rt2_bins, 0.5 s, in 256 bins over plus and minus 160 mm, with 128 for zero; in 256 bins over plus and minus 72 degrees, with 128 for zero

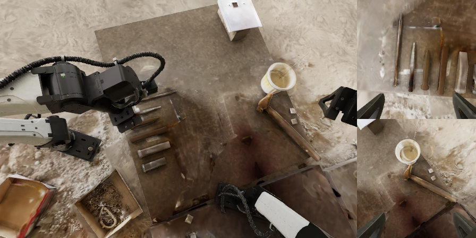R 271 -364 304, 46 0 -89, -1 -100 0, 93. L 151 127 127, 26 -31 -92, -73 -68 3, 90. Camera 7 3 701, 27 -3 -96, 31 -94 11

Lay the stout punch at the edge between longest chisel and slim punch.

0 128 128 128 128 128 128 0 133 135 136 124 125 133 0
